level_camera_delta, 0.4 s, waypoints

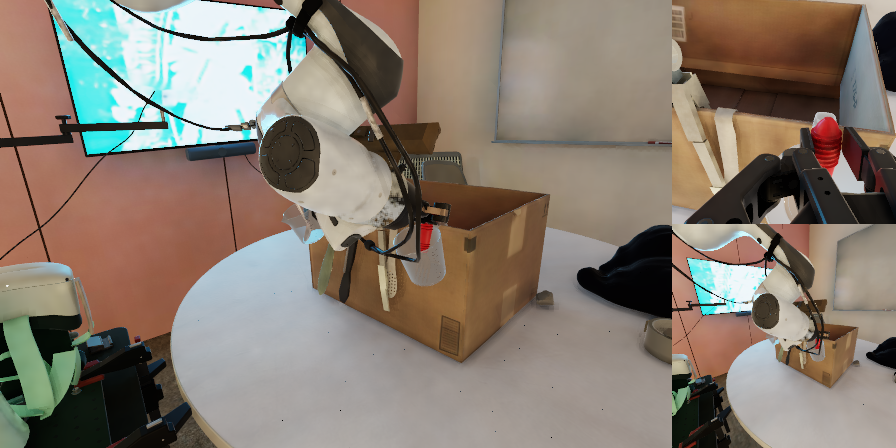R 144 172 585, 56 39 73, 79 -1 -61, 29. Camera 460, -1 29 96, 100 5 0

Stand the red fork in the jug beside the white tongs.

R501500498500500500501
